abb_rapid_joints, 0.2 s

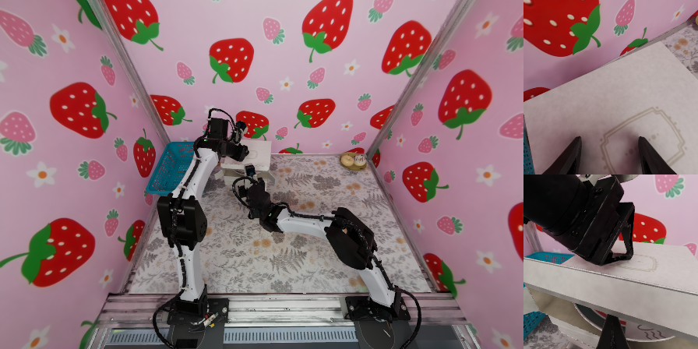R joints 56 130 92 35 41 2, 438 146 208, 97 25 -4, 25 -97 -1, 0. L joints -9 121 119 -43 17 18, 554 172 235, 63 -40 -66, -55 -84 -2, 54. Camera -51 89 798, 64 -1 -77, -1 -100 0
T_ROB_R: MoveAbsJ [56.4,129.6,92.1,35.1,41.1,2.0], vmax, fine, tool0;
T_ROB_R: g_MoveTo 0.0;
T_ROB_L: MoveAbsJ [-9.0,120.6,119.4,-42.6,17.4,17.9], vmax, fine, tool0;
T_ROB_L: g_MoveTo 53.9;

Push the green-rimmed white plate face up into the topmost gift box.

T_ROB_R: MoveAbsJ [55.9,131.2,92.4,34.6,40.7,2.0], vmax, fine, tool0;
T_ROB_L: MoveAbsJ [-8.9,120.5,119.0,-44.3,17.0,17.7], vmax, fine, tool0;
T_ROB_L: g_MoveTo 54.6;
